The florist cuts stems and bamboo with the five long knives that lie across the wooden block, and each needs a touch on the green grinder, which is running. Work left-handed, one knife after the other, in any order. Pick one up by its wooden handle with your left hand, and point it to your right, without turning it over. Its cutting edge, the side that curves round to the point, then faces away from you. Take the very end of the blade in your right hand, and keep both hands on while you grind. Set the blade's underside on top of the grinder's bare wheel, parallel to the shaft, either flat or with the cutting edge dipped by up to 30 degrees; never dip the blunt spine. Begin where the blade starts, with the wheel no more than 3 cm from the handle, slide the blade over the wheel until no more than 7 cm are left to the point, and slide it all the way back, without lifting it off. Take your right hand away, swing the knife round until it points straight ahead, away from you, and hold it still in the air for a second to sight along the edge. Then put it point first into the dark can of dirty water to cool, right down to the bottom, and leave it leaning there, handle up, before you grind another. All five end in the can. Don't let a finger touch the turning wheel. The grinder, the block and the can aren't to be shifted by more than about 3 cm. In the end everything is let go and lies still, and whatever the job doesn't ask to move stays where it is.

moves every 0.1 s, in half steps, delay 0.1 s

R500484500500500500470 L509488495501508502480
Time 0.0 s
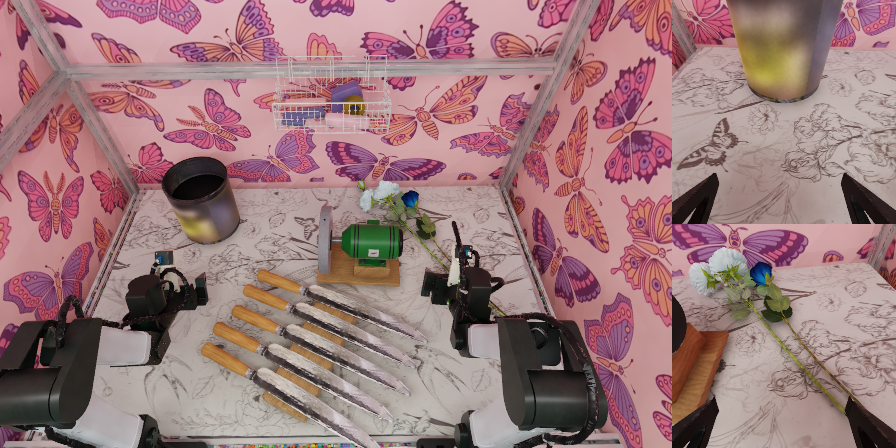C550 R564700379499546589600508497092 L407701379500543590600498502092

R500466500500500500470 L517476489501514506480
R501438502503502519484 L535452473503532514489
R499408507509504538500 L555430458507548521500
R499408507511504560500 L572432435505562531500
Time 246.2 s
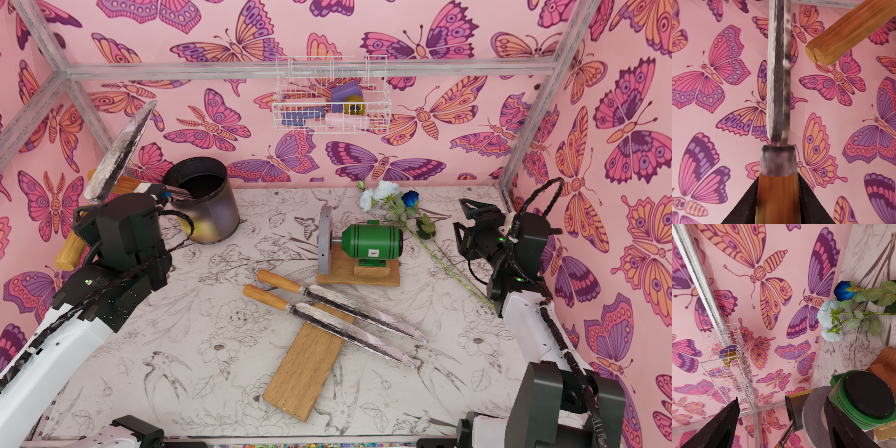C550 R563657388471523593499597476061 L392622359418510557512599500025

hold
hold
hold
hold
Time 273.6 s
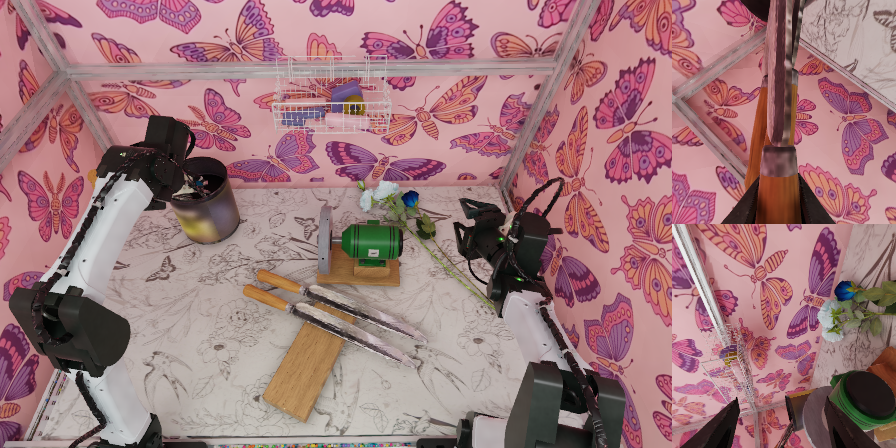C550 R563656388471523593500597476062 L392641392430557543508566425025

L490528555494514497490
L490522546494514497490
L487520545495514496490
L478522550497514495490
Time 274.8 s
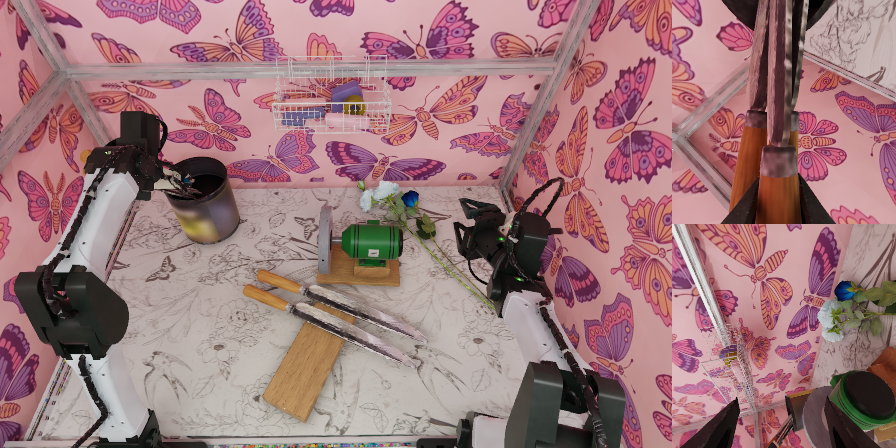C550 R563656388471523593500597476062 L382649407438562549497560420025

L496548518487506498490
L497548515487506496490
L497548515487506496490
L497548515487506496490
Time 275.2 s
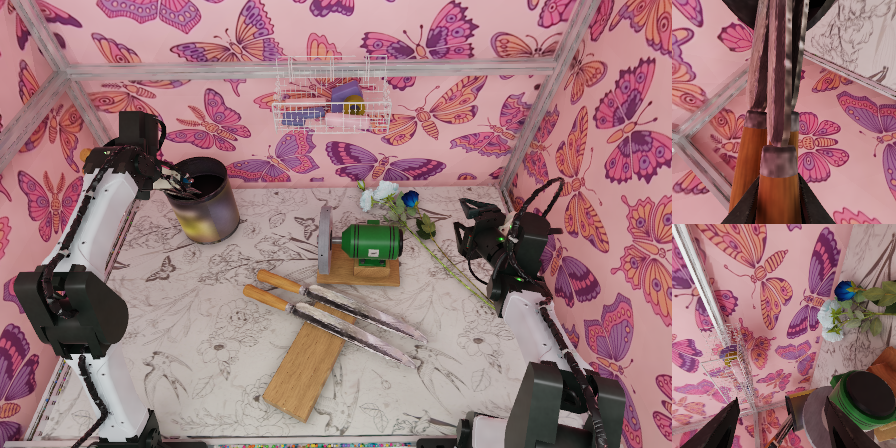C550 R563656388471523593500597476062 L381649407438561549496560420025

L497548515487506496490
L500548513487504496490
L502546508487504496490
L505546504488504495490
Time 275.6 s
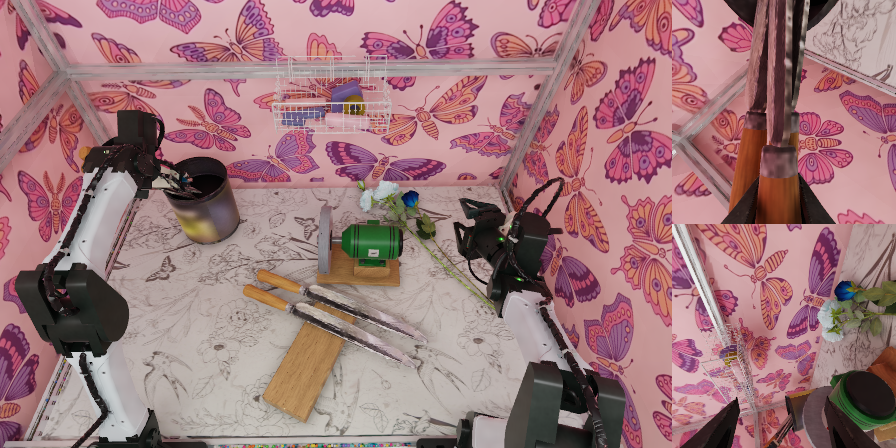C550 R563656388471523593500597476062 L380649408438561550495560420025

L506546503488502495490
L506546503488502495490
L506546503488502495490
L506544503488502495490
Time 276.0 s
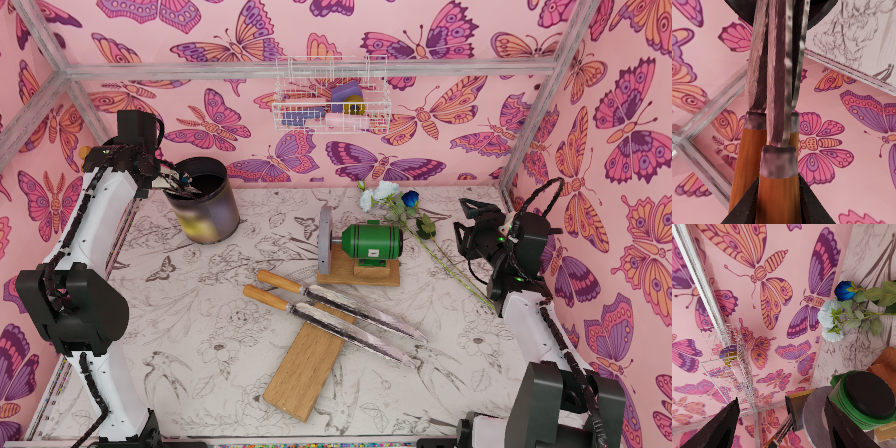C550 R563656388471523593500597476062 L380649409438561550495560420025

L506546503488502495490
L506546503488502495490
L506544503488502495490
L506546503488502495490
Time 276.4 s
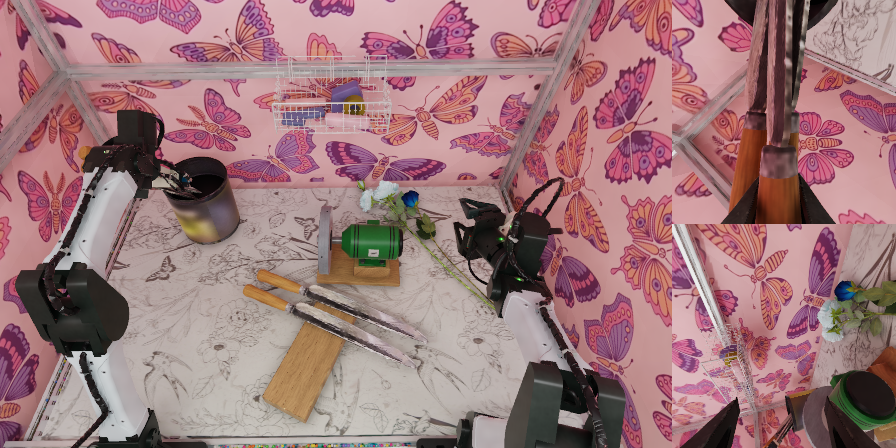C550 R563656388471523593500597476062 L380649409438561550495560420025

L500500500500500500490
hold
hold
hold
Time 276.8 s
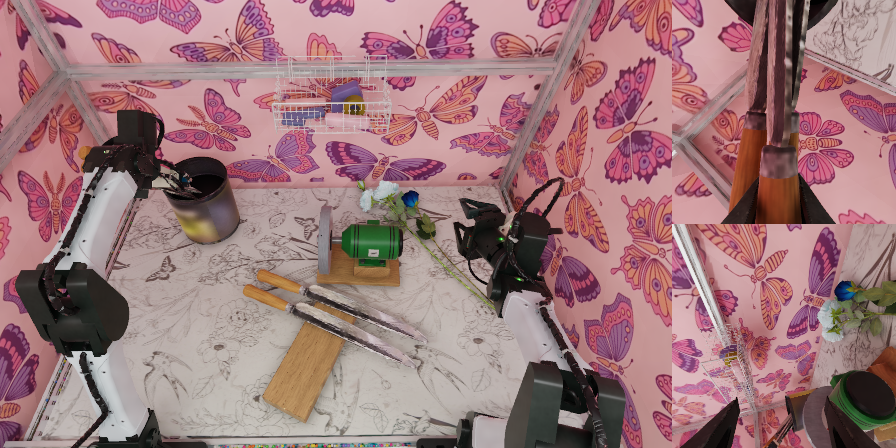C550 R563656388471523593500597476062 L380649409438561550495560420025

hold
hold
hold
hold
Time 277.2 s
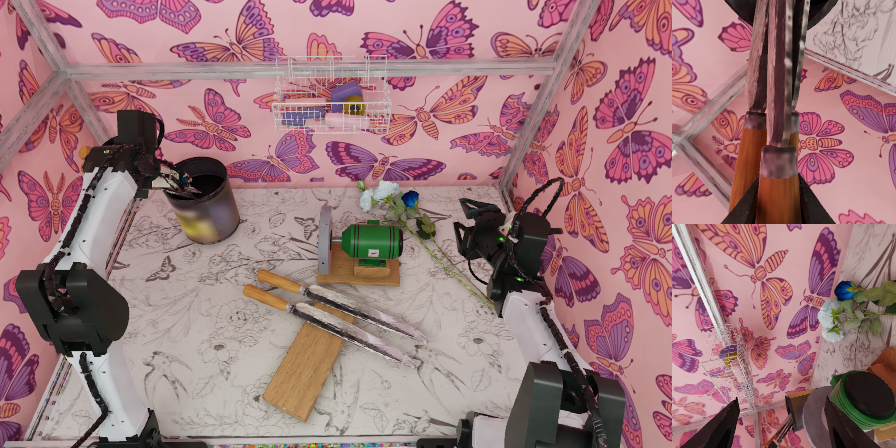C550 R563656388471523593500597476062 L380649409438561550495560420025

hold
hold
hold
hold
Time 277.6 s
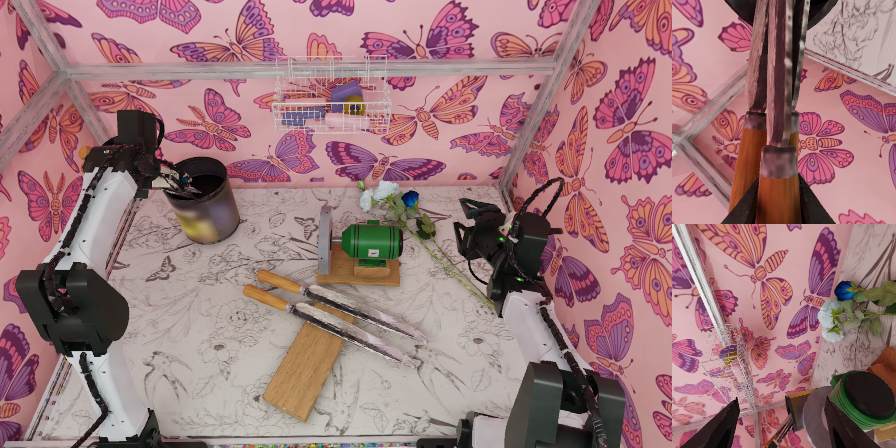C550 R563656388471523593500597476062 L380649409438561550495560420025

hold
hold
hold
hold
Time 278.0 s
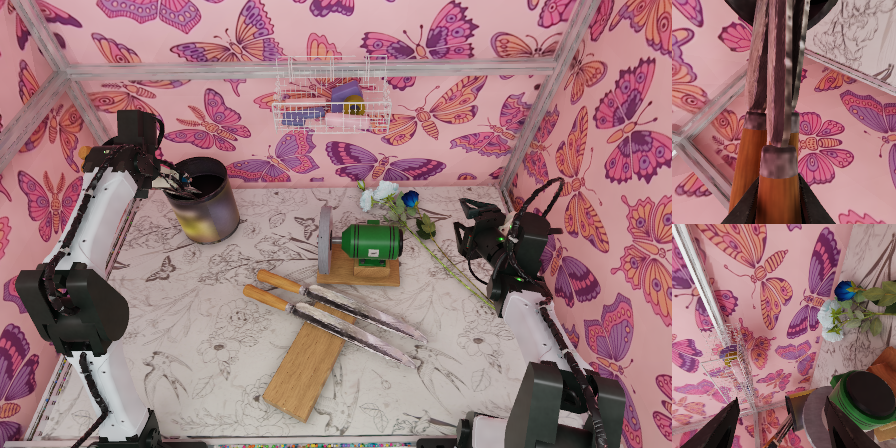C550 R563656388471523593500597476062 L380649409438561550495560420025

hold
hold
hold
hold
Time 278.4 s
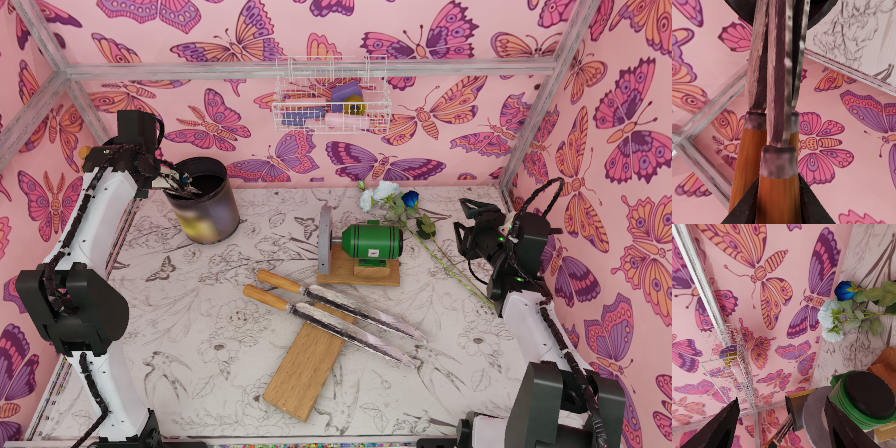C550 R563656388471523593500597476062 L380649409438561550495560420025

hold
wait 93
L503508496492504497490
L503516494483506493490
L503520496482510491490
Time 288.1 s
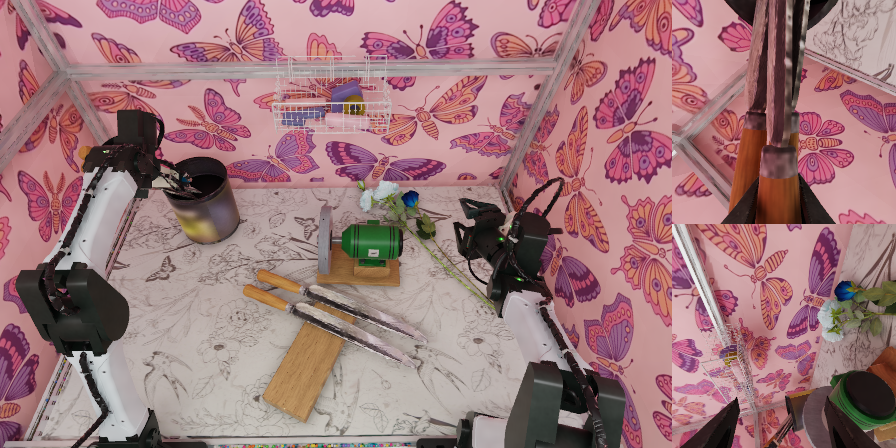C550 R563656388471523593500597476062 L380649409438561549495560420025

L505522497480512492490
L508528498484510495490
L513534502485510497490
L514538502487506498490
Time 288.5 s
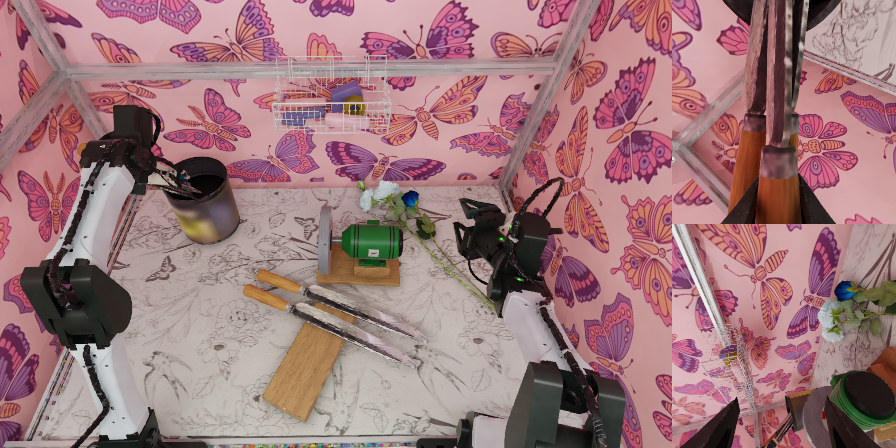C550 R563656388471523593500597476062 L379649410440563549494558419025

L515540503488506499490
L514540502488506499490
L514540502488506499490
L516540501488506499490
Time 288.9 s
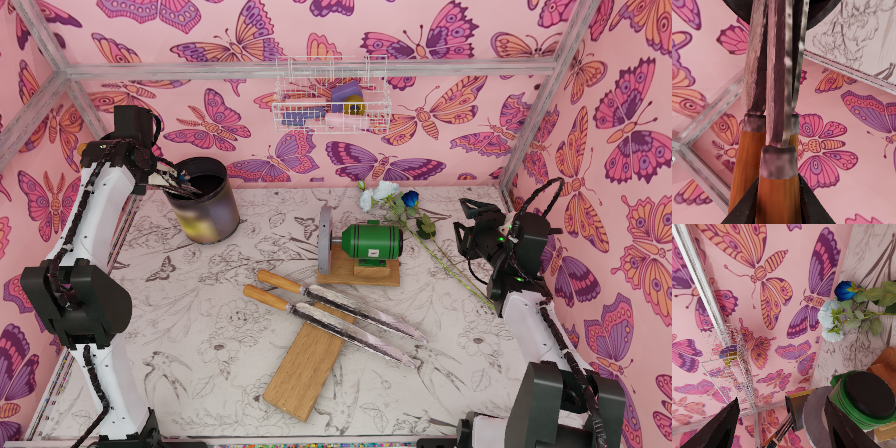C550 R563656388471523593500597476062 L379649410440563549494558419025

L516540501487506498490
L516540501489506497490
L516540501489506497490
L516540501489506497490
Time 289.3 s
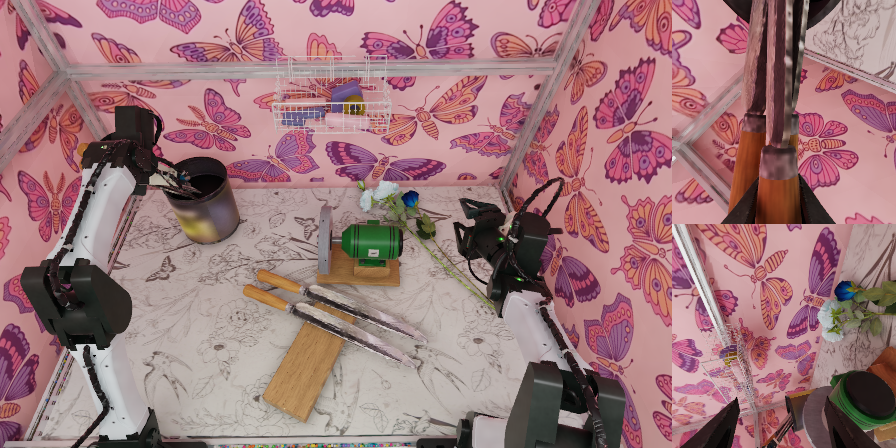C550 R563656388471523593500597476062 L379649410439562549494558419025

L516540501488506495490
L516540501488506495490
L516540501488506495490
L516540501488506495490
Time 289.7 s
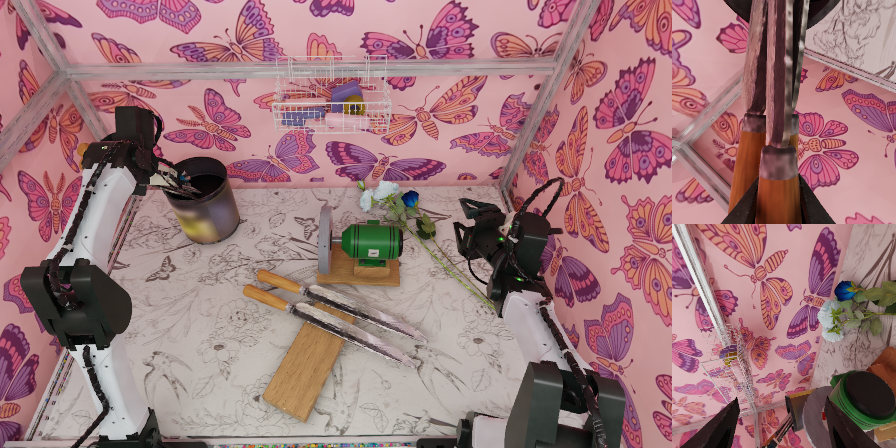C550 R563656388471523593500597476062 L379649410439562549494558419025

L516540501488506495490
L516538501488506495490
L500500500500500500490
hold
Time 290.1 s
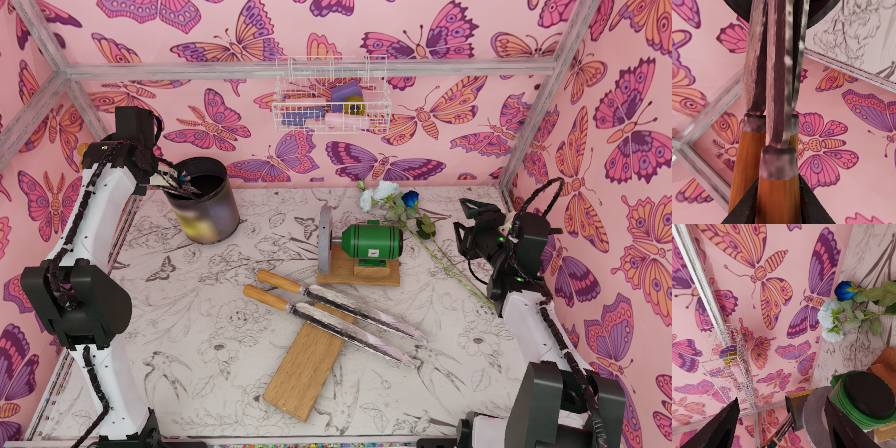C550 R563656388471523593500597476062 L379649410439562549494558419025

hold
hold
hold
L503502501
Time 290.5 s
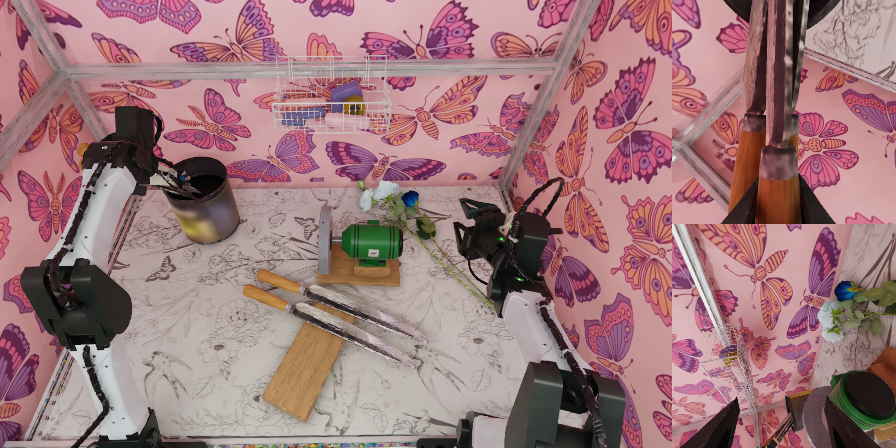C550 R563656388471523593500597476062 L379649410439562549494558419025

hold
hold
hold
hold
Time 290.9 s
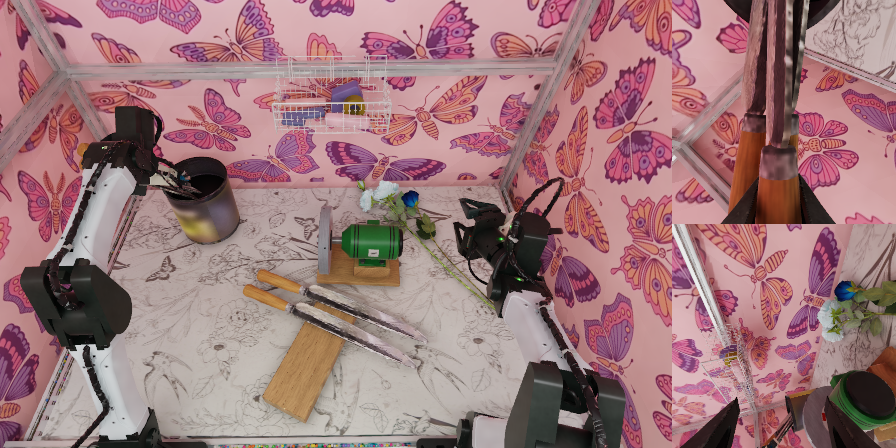C550 R563656388471523593500597476062 L379649410439562549494558419025

hold
hold
hold
hold
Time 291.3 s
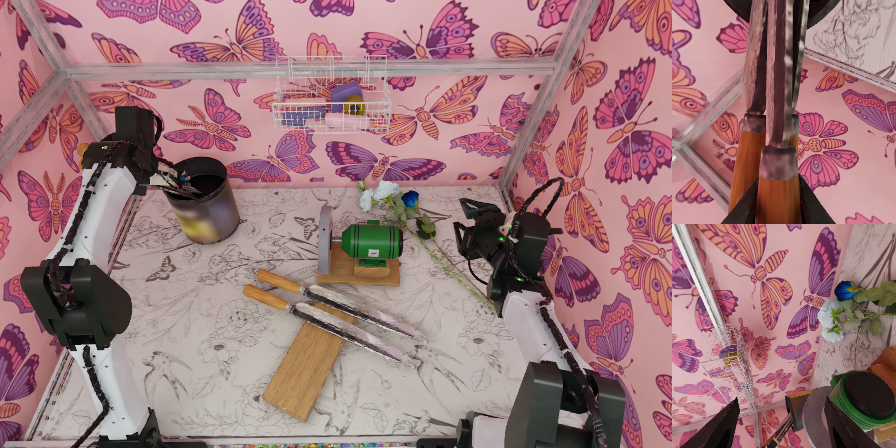C550 R563656388471523593500597476062 L379649410439562549494558419025

hold
hold
hold
hold
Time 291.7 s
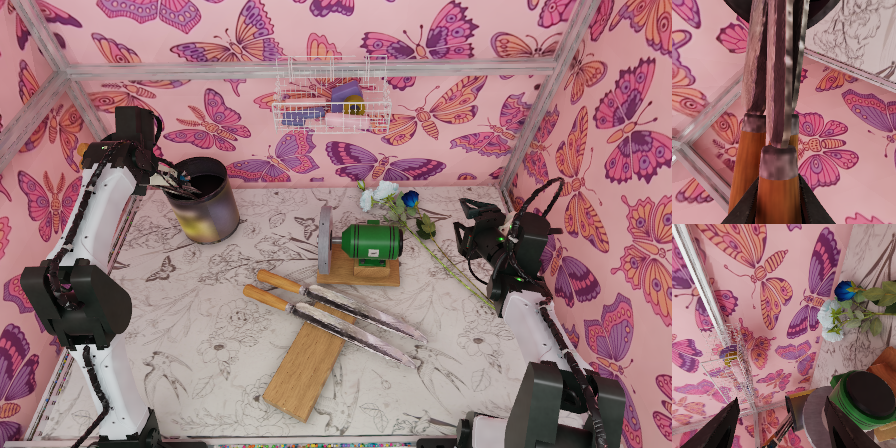C550 R563656388471523593500597476062 L379649410439562549494558419025

hold
hold
hold
hold
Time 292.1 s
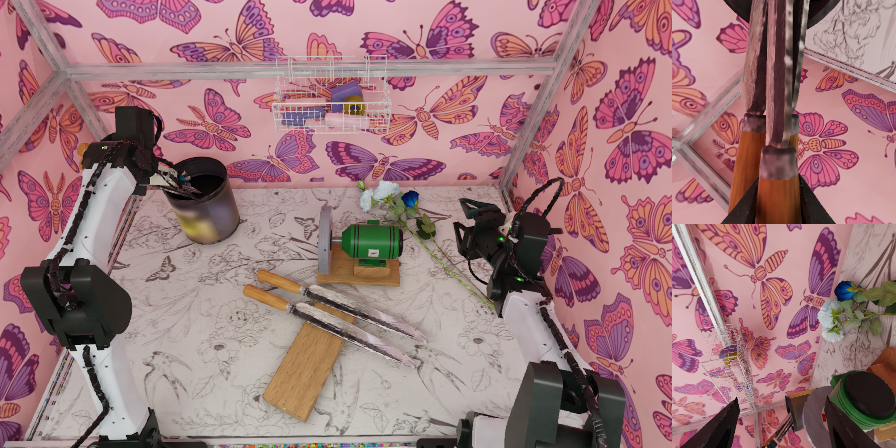C550 R563656388471523593500597476062 L379649410439562549494558419025

hold
hold
hold
hold
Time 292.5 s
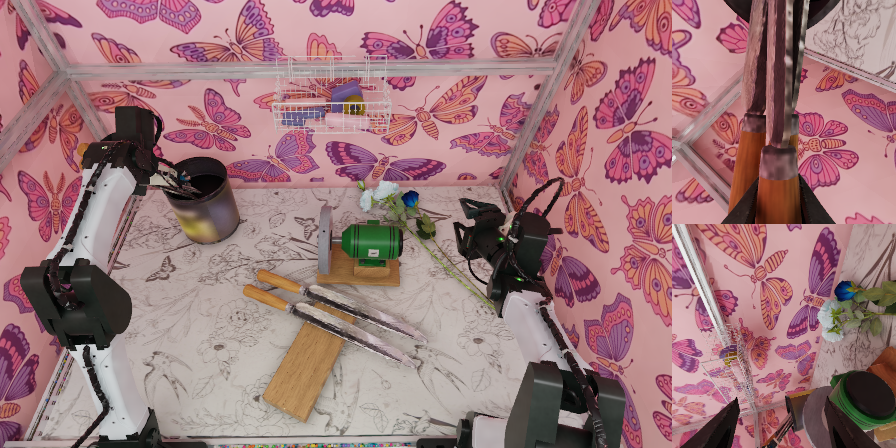C550 R563656388471523593500597476062 L379649410439562549494558419025

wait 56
L502504495495500498490
L502506487489500497490
L504500487490500494490
L503494485490502494490
L506488486492504493490
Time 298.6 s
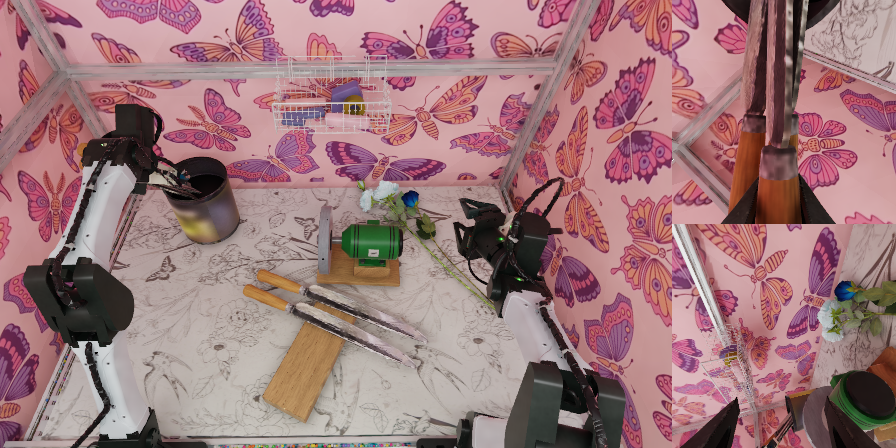C550 R563656388471523593500597476062 L379650410439564547495556418025

L509482486494508492490
L508466485497512495490
L506454486501514497490
L509454495505516502490
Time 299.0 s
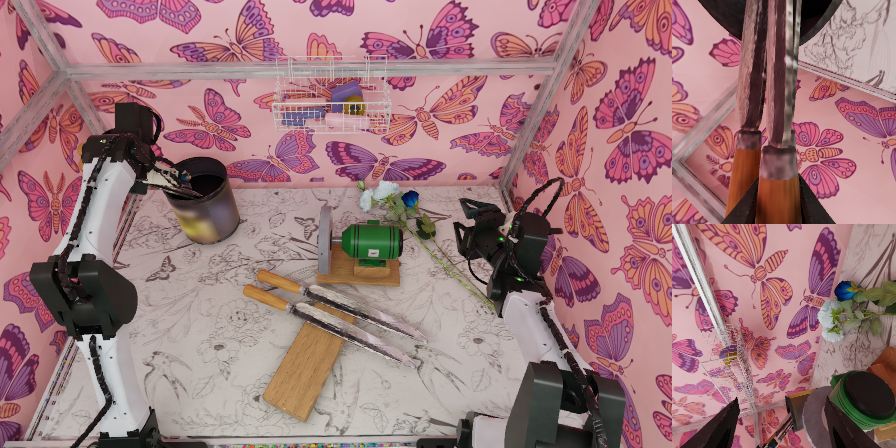C550 R563656388471523593500597476062 L380652412444569546495553415025

L511454503512516505490
L513460507514512506490
L515456508517510507490
L518466504515508508490
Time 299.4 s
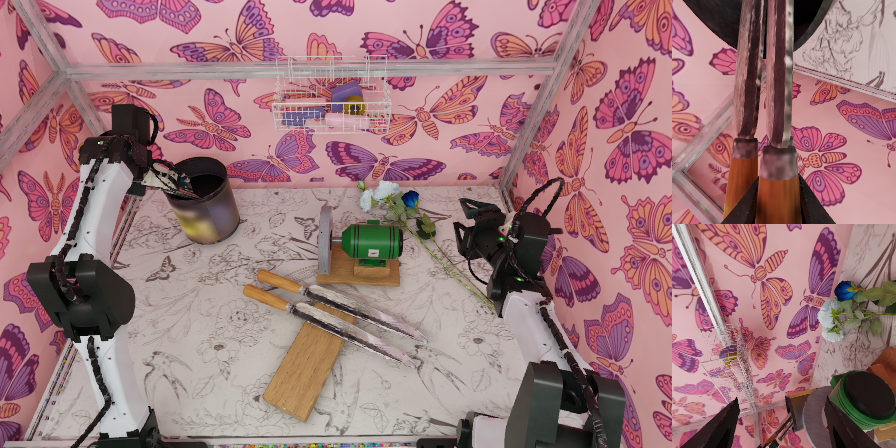C550 R563656388471523593500597476062 L379654412447570548491551415025

L521478505513506507490
L519492502508502507490
L517506498503500505490
L517506498
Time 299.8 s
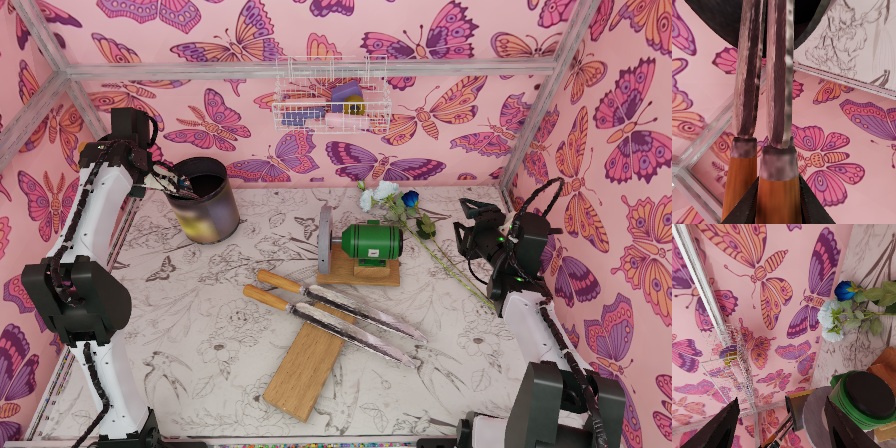C550 R563656388471523593500597476062 L379654412446568550489553416025

L517504498
L517504498
L517504498
L519504497
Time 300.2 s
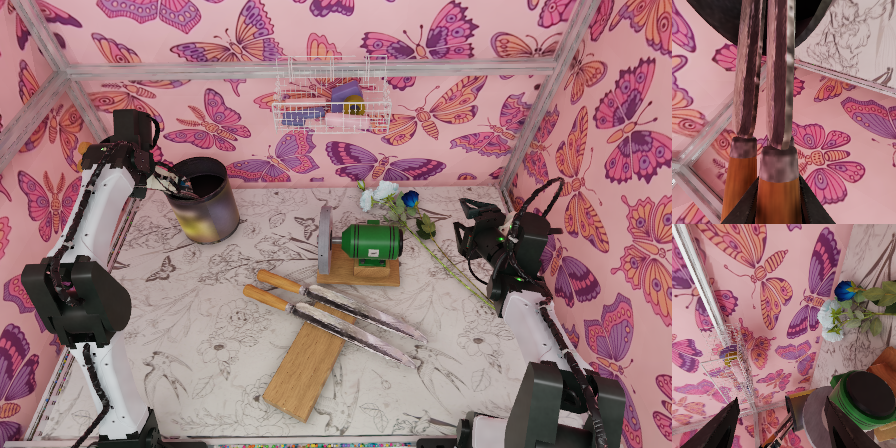C550 R563656388471523593500597476062 L379654412444566550488553416025

L519504497
L519504497
L519504497
L519504497
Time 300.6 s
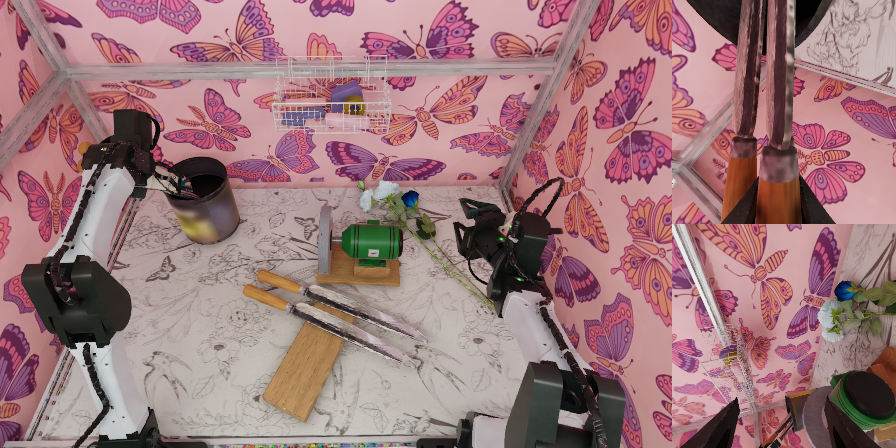C550 R563656388471523593500597476062 L379654412444566550488553416025

L519504497
L519504497
L519504497
L517504498
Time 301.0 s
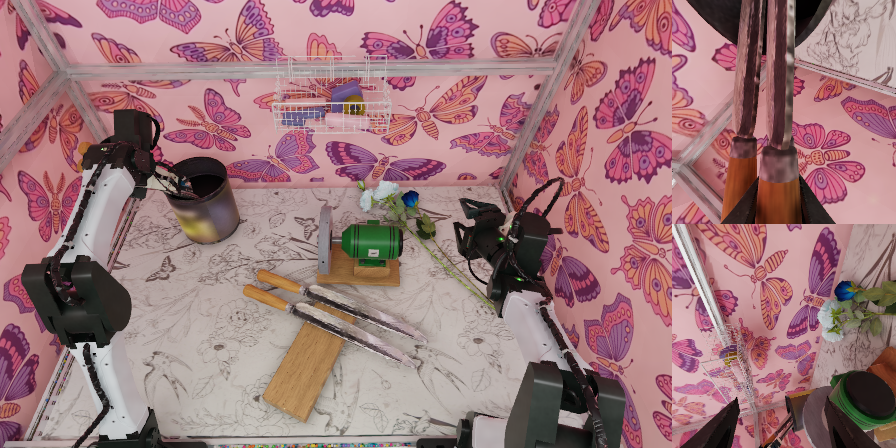C550 R563656388471523593500597476062 L379654412444566550488553416025

L519504497
L517502498
L517504498
L519502497
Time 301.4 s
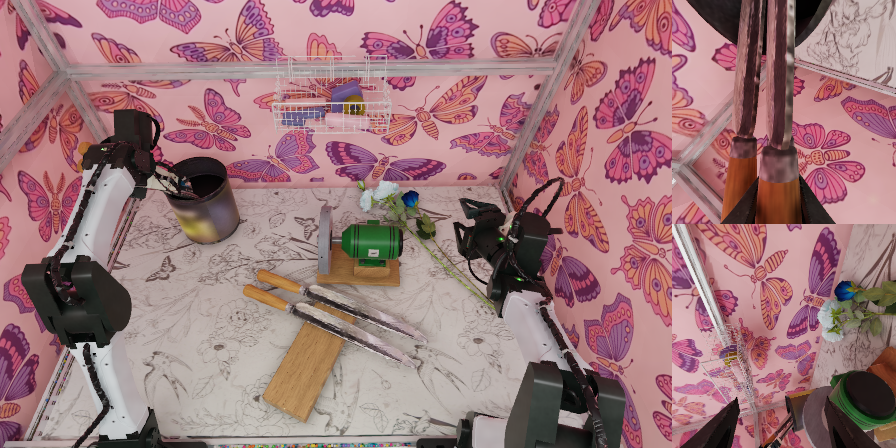C550 R563656388471523593500597476062 L379654412444566550488553416025

L517504498
L516504496
L516502496
L516502496
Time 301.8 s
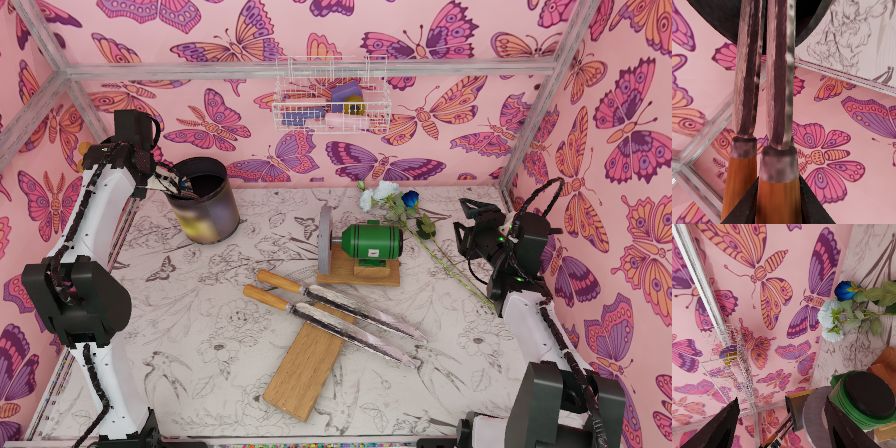C550 R563656388471523593500597476062 L379654412444566550488553416025

L516504496
L516504496
L517504498
L517502498
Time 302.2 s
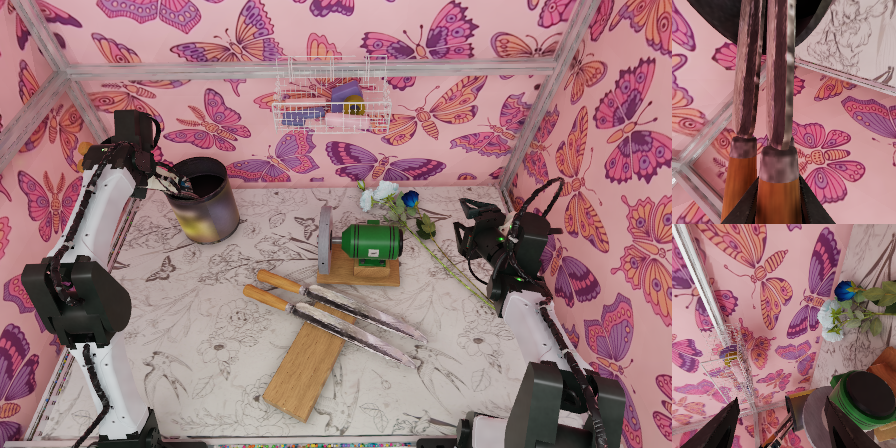C550 R563656388471523593500597476062 L379654412444566550488553416025

L516502496
L517502498
L516504496
L516502496
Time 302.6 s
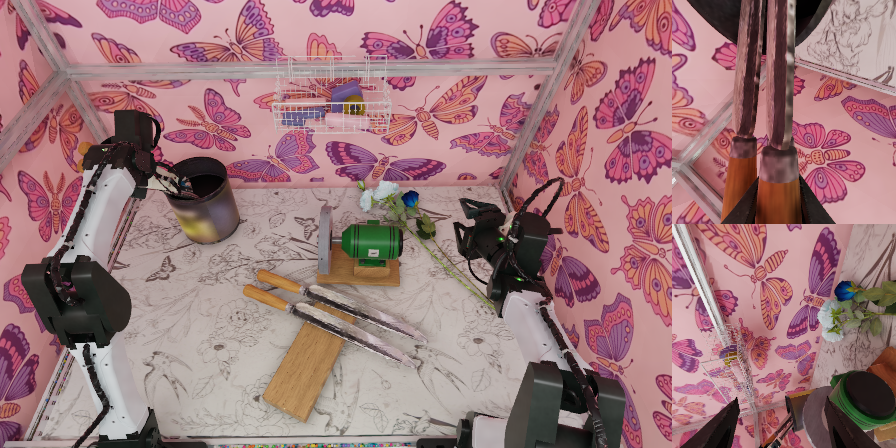C550 R563656388471523593500597476062 L379654412443566550488553416025

L516502496
L516502496
L516502496
L516504496
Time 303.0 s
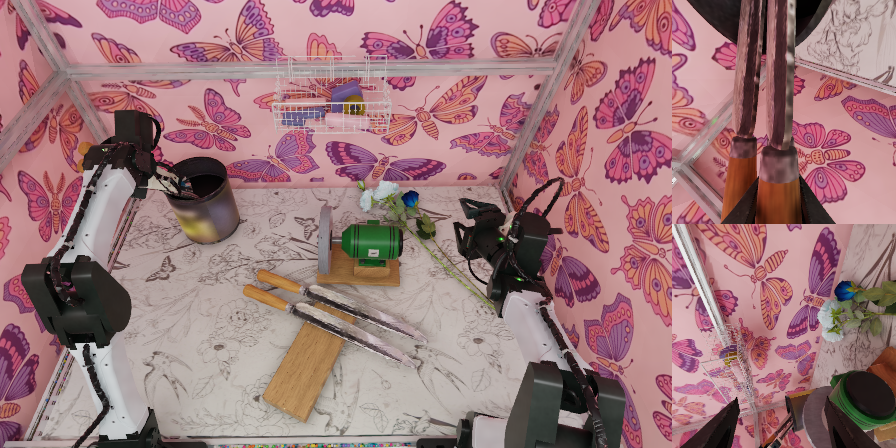C550 R563656388471523593500597476062 L379654412443566550488553416025

L516502496
L516502496
L516504496
L516502496
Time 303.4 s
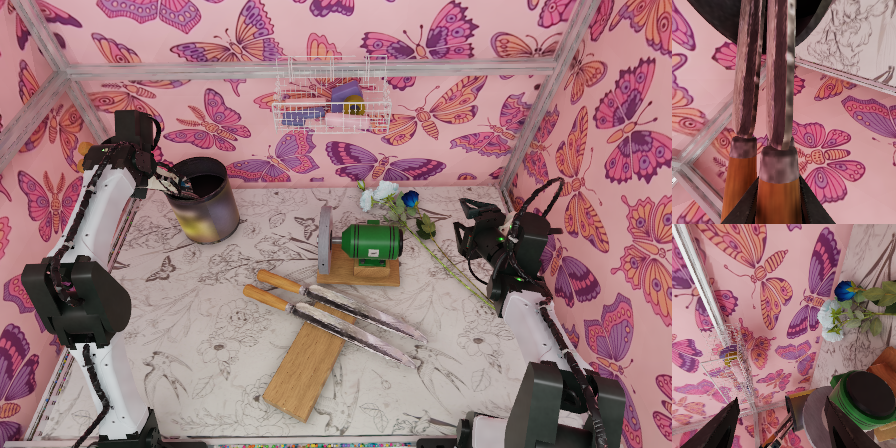C550 R563656388471523593500597476062 L379654412443566550488553416025

L516504496
L516504496
L516502496
L516502496
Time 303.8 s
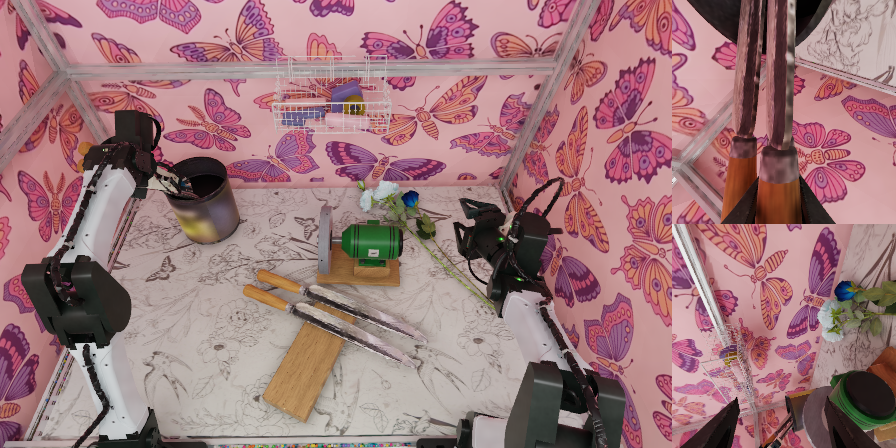C550 R563656388471523593500597476062 L379654412443566550488553416025

L516502496
L516502496
L516504496
L516502496
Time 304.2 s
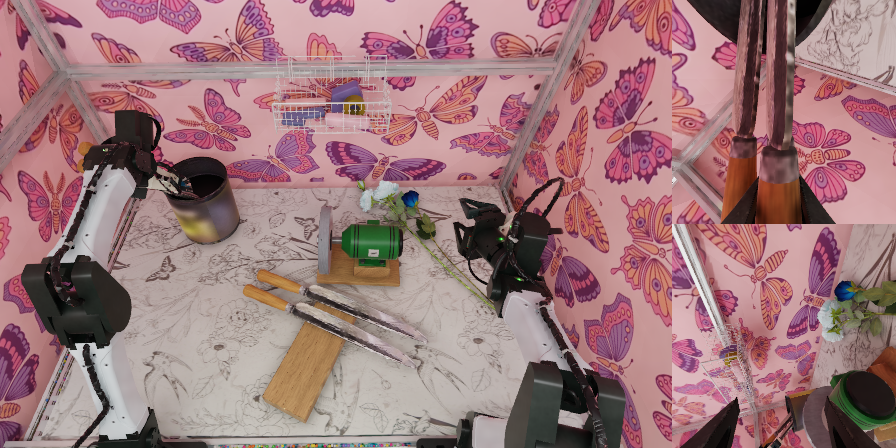C550 R563656388471523593500597476062 L379654412443565550488553416025

L516504496
L516504496
L516502496
L516502496
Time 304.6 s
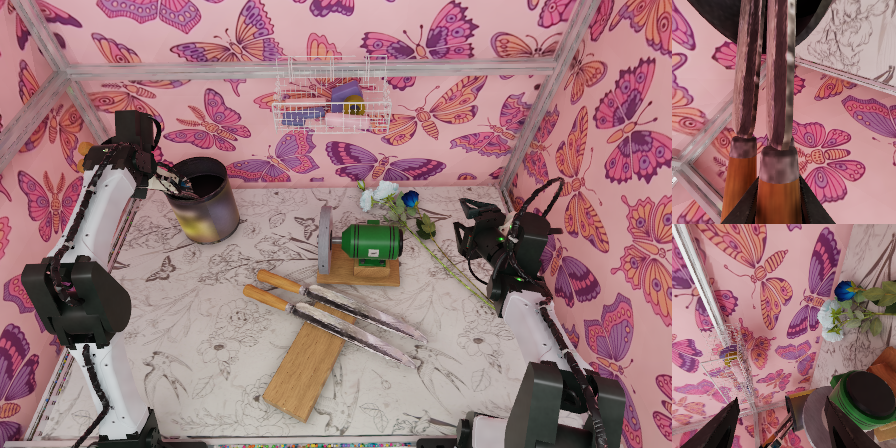C550 R563656388471523593500597476062 L379654412443565550488553416025

L516504496
L516502496
L514504497
L514502497
L514502497
L516502496
L514502497
L514502497
L514502497
L514502497
L514502497
L514502497
L514502497
L512502498
L512502498
L514504497
L512502498
L512502498
L512502498
L512502498
L512502498
L512502498
L512502498
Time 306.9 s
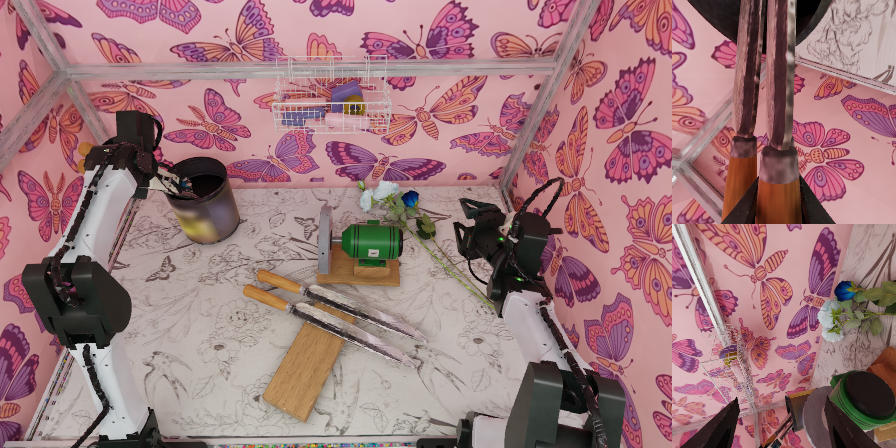C550 R563656388471523593500597476062 L379654412442565549489553416025

L512502498
L511502499
L511502499
L511502499
L511502499
L511502499
L511502499
L511502499
L511502499
L511502499
L511502499
L511502499
L511502499
L511502499
L511502499
L511502499
R500500496503500501500 L511502499498504496540
R499500494507500501500 L511502499499504498540
R500502491510500502500 L515490490499502498540
R502500490512500501500 L490468476499494507511
R501492493512500501500 L496450457503492501505
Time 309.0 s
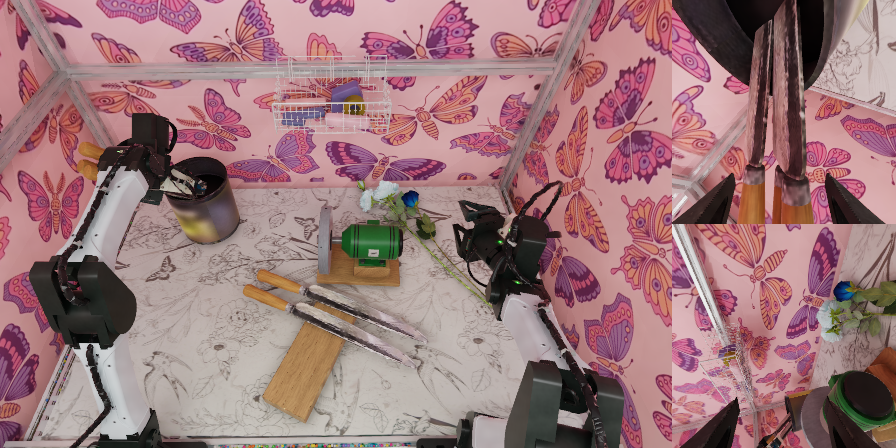C550 R563658388471522593500597477062 L389658413451570553485553416070

R500484496512500501500 L516436444506496495500
R500484496510500502500 L549450434513508473500
R500488496505500502500 L575462427518518457500
R499490494 L585488429521526442500
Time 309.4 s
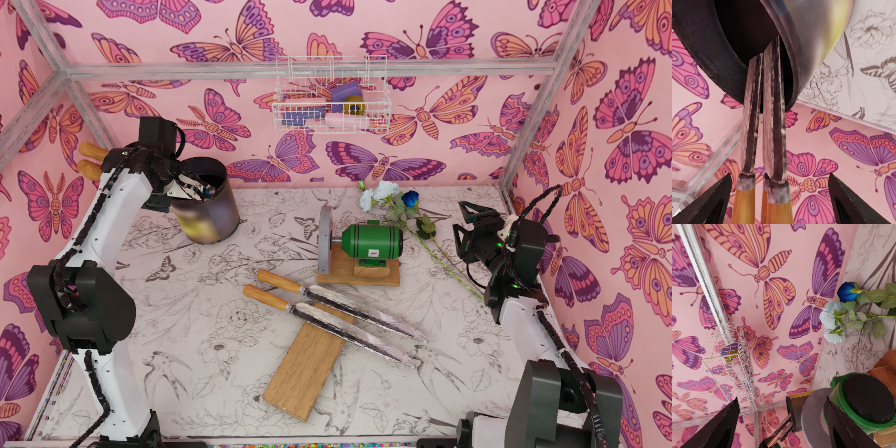C550 R563658388471519594500598480062 L398660407461576552487551415072

R500492496 L591500450528530436500
R500494496 L600518462530536432500
L607524467532542432500
L611520463536546434500
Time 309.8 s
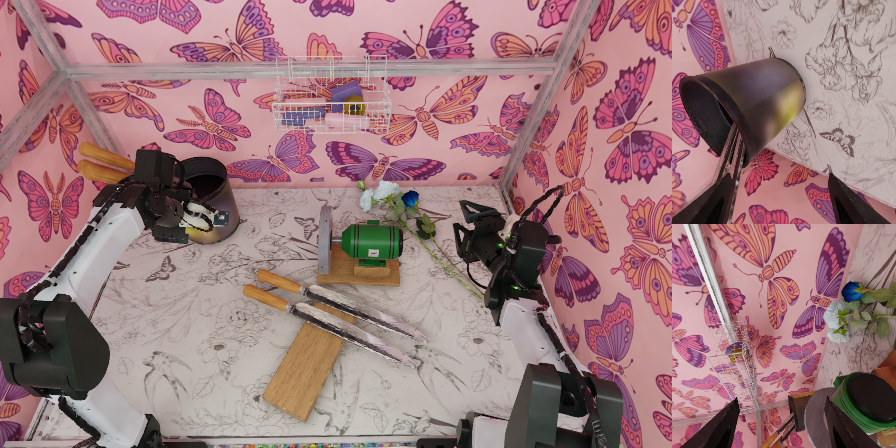C550 R563656387471517594499598482062 L415671393498584555493555417072

L610510461541548436500
L607504454548552441500
L600502450553554446500
L593502445557554453500
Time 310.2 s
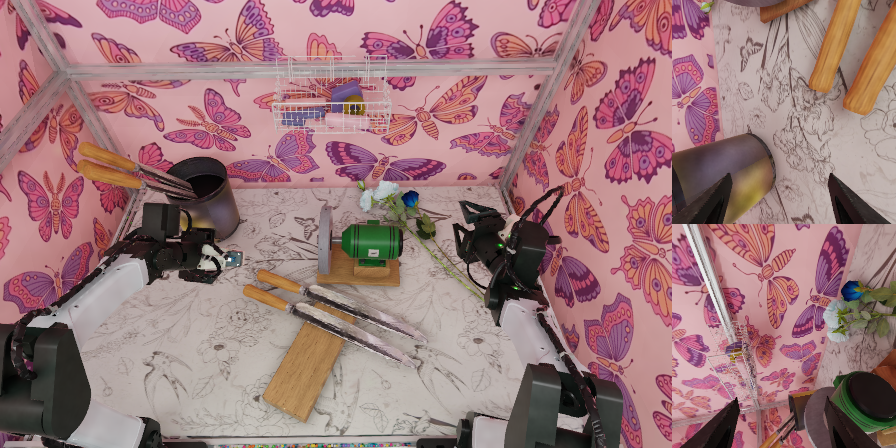C550 R563657387471517594499598482062 L434687379540575553495560420072

L586500444562554459500
L574494448568552469500
L563492456573548476500
L550488479577538487500
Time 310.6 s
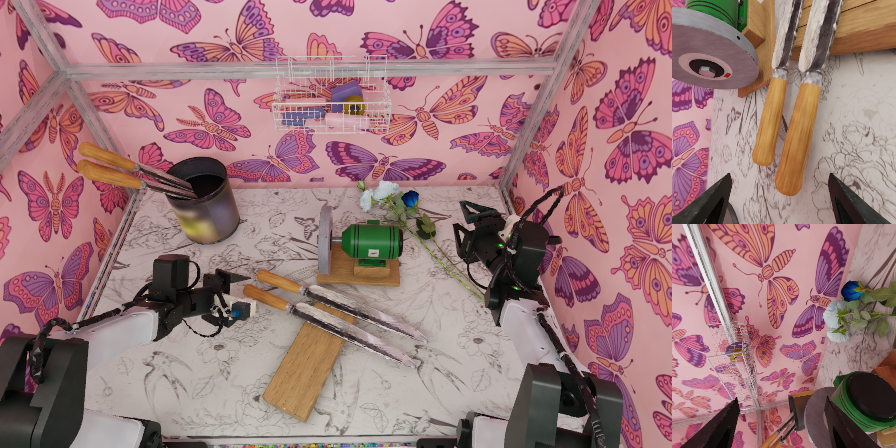C550 R563657387471517594499598482062 L450699361569556546491570429072

L541498497576530494500
L528498519565516500500
L517492536560506503500
L502472546551498503500
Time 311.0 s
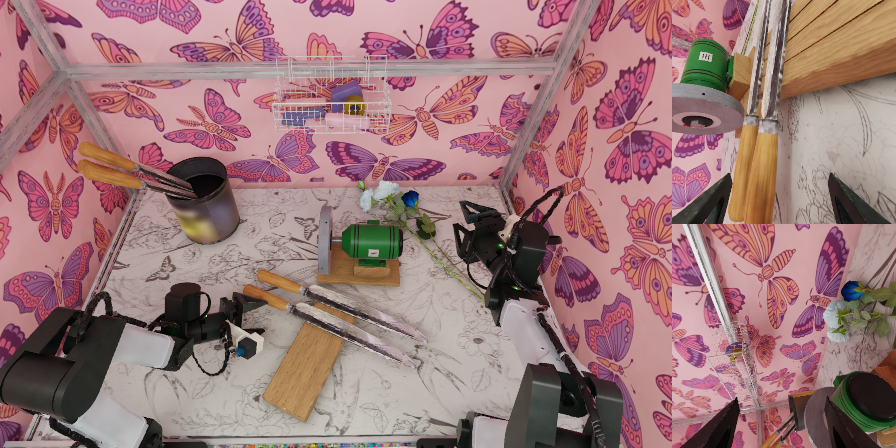C550 R563657387471517594499598482062 L458708353581543541484582445072

L491462548542494503500
L485462544533490503500
L482472539527490504500
L482478534523490506500
